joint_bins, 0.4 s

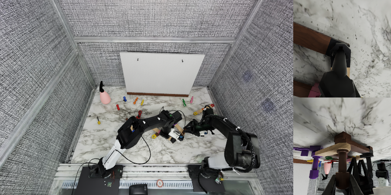R joints -7 84 45 -48 -45 95, 245 -216 79, 13 69 -71, -98 19 0, 20. L joints -58 129 104 -60 9 65, 217 -89 36, -8 -13 -99, -83 55 -1, 25. Camera -124 59 886, 64 0 -77, 0 -100 0

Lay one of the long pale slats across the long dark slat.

128 128 128 128 128 128 32 130 141 151 113 130 164 0
